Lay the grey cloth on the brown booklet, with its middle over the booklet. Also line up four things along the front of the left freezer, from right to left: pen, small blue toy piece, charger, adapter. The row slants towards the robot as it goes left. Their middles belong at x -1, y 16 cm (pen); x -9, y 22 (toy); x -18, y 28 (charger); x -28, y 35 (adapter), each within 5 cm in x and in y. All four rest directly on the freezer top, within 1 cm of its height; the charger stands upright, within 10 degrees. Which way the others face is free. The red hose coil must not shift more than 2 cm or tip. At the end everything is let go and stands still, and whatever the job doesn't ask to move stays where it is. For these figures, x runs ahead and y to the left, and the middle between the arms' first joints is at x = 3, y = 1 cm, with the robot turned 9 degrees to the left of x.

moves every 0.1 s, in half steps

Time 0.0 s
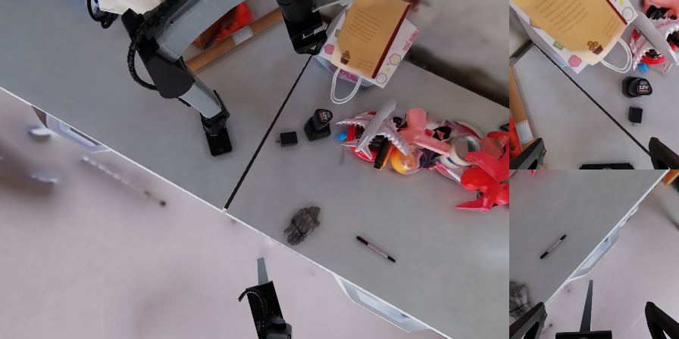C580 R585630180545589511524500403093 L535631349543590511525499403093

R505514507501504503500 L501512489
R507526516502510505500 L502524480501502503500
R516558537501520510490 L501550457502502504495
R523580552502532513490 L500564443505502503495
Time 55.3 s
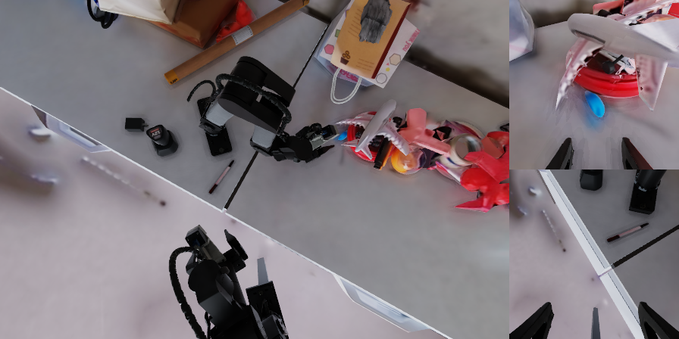C580 R476663234467576555586500552081 L565699308589536528531500405045

hold
hold
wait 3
L507502504
L516506509502502501500
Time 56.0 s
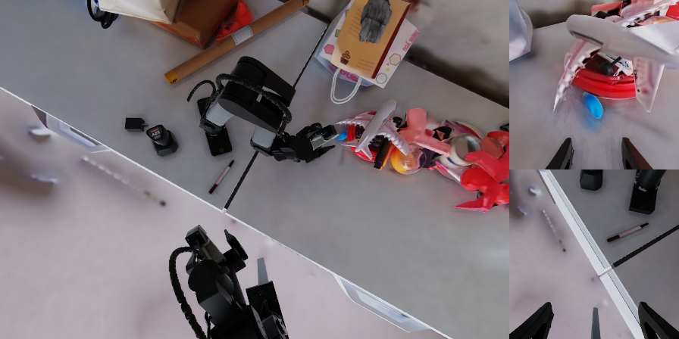C580 R476663234467576555586500552081 L566698308589536528530499405045

L524508514502504501495
L529510514500504500495
L529508510500506500492
L529506505500506500495
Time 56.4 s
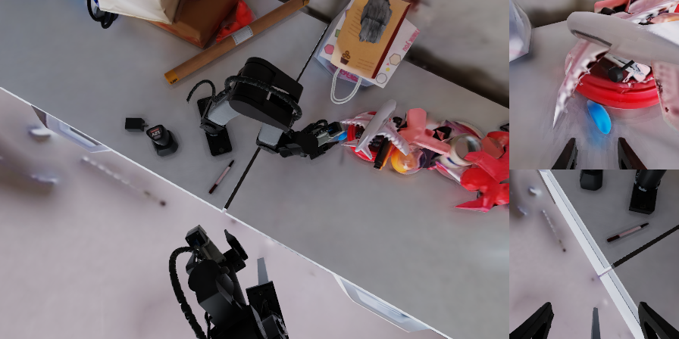C580 R476663234467576555586500552081 L570700311589537528530500404037

L525504500
L522506501
L518508501
L517508503
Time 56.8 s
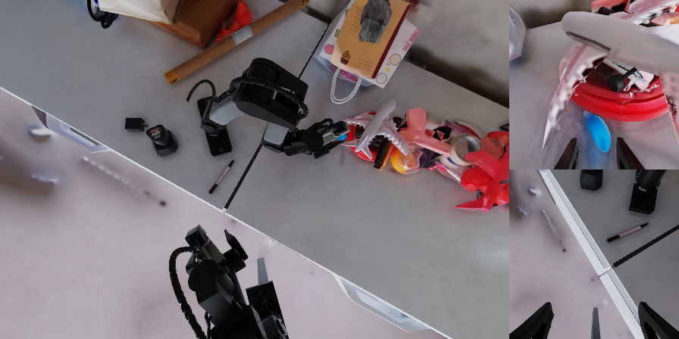C580 R476663234467576555586500552081 L574701311589537526528500404036

L514506503
L514504503
L512506502
L511506501
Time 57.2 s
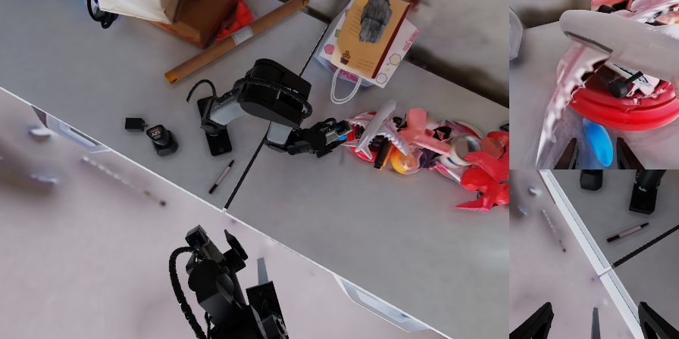C580 R476663234467576555586500552081 L576702312589537526528500404036

L508504502
L506502501
hold
hold
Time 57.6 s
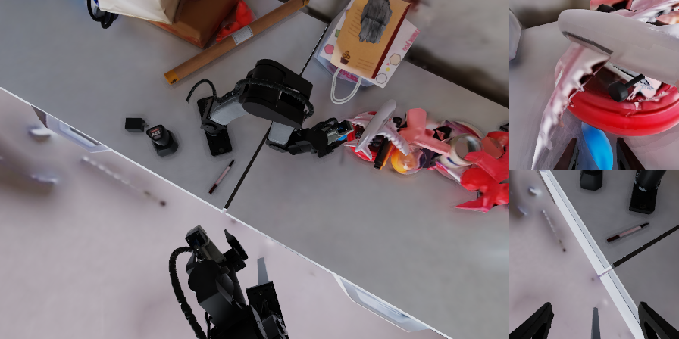C580 R476663234467576555586500552081 L577702312589537526528500404036

hold
hold
L500502504500500500495
L501500507500500500495
L500500509500500500490
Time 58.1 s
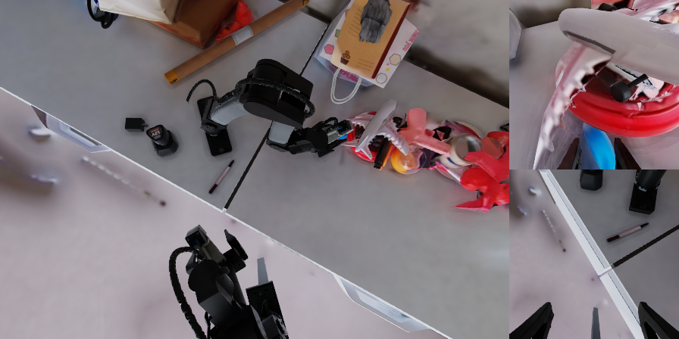C580 R476663234467576555586500552081 L577703313589537526528500404030

L501500507500500500493
L498500503500500500490
L499500502500500500490
L497502501500500500490
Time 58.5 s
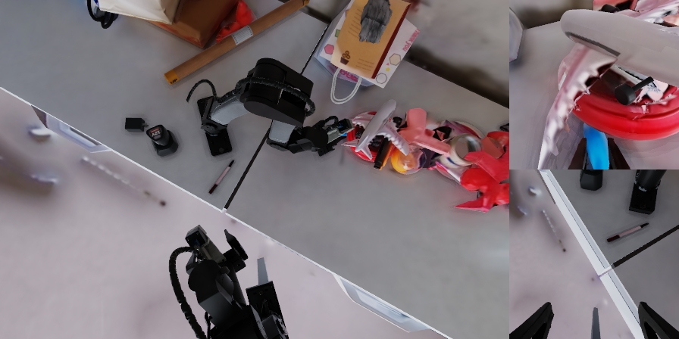C580 R476663234467576555586500552081 L577703313589537526528500404019

L497500501500500500490
L497500501500500500495
L497502501500500500495
L497502501500500500495
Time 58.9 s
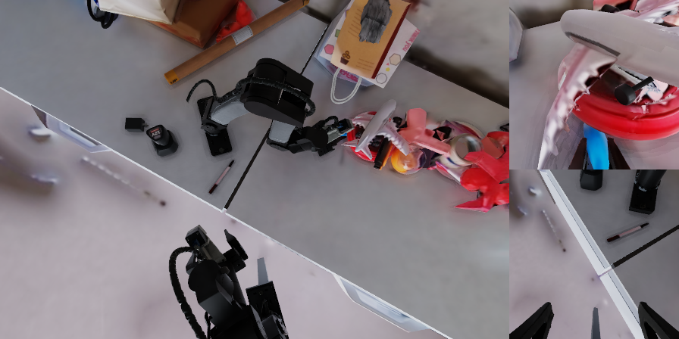C580 R476663234467576555586500552081 L577703313589537526528500404019

L497500501500500500505
hold
hold
L489498496
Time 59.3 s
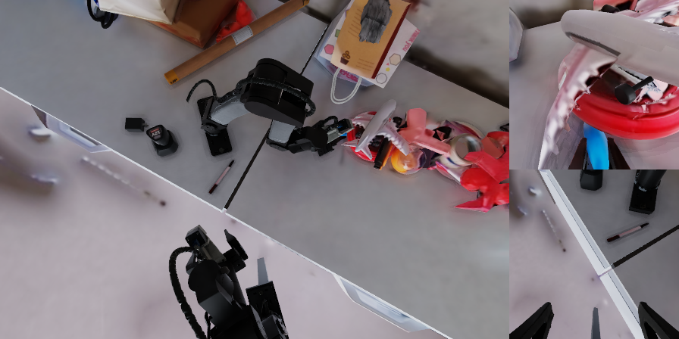C580 R476663234467576555586500552081 L577703313589536526528500404019

L479494493500502500500
L457484482500506500500
L439476477499508502500
L417464460501514503500
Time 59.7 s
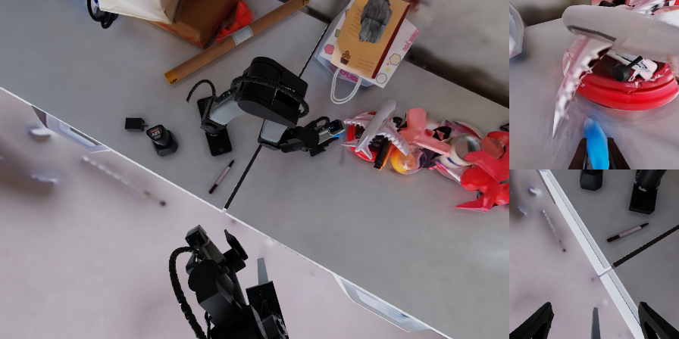C580 R476663234467576555586500552081 L569702311590538522524501403019

L409454450499516502500
L394454435500524509500
L386462429500528516500
L386480433503532523500
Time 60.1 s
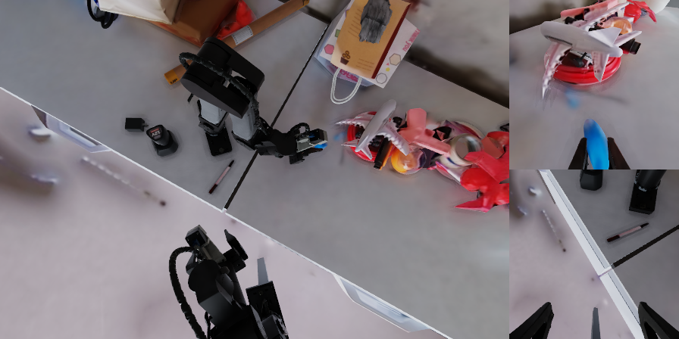C580 R476663234467576555586500552081 L553691298593537505505499400019

L387504443508530530500
L390528458515530538500
L391538466518530540500
L389540473523532541500
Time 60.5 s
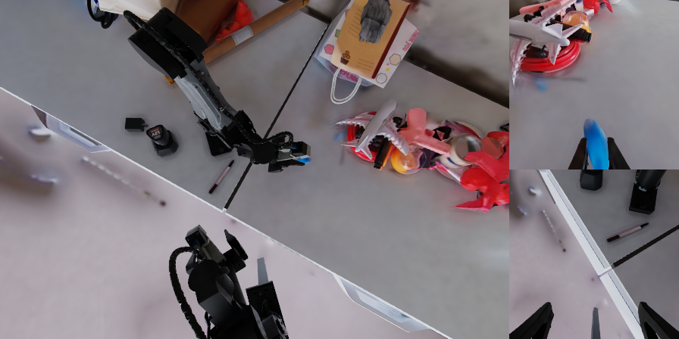C580 R476663234467576555586500552081 L538687286588545486484499401019

L385544476525538542500
L375540477528546544500
L369532476530550545500
L353524476534564545500
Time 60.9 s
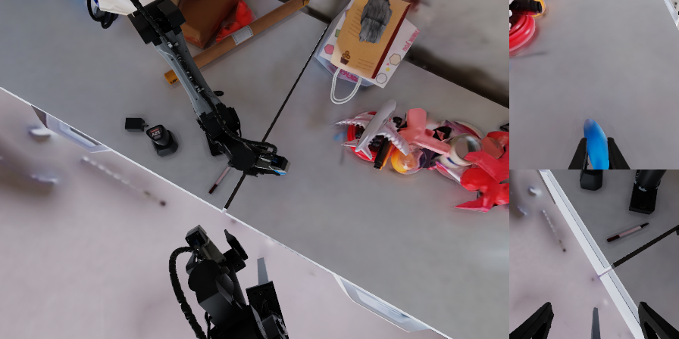C580 R476663234467576555586500552081 L519689278573560467457503410019

L341520481539574545500
L324520499545586542500
L312518511552598539500
L313514530556608532500
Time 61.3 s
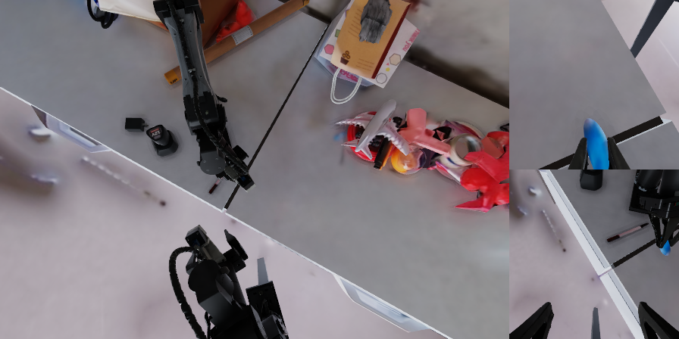C580 R476663234467576555586500552081 L492689272540576449418504443019

L322508546557612525500
L341502561555612517500
L357498570550610513500
L385502577547598506500
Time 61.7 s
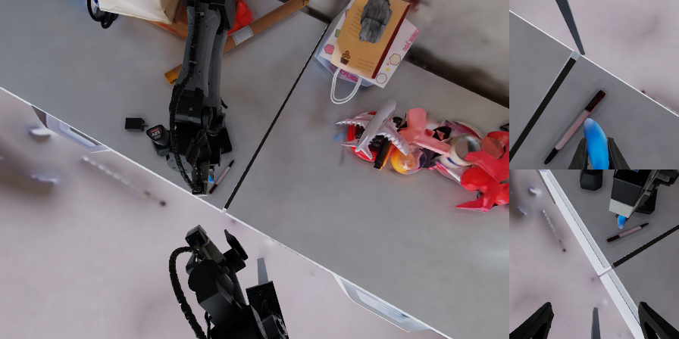C580 R476663234467576555586500552081 L465690277503590456400504501019

L407504578540588502500
L434512571532572500500
L454518561526558499500
L474524545519538499500
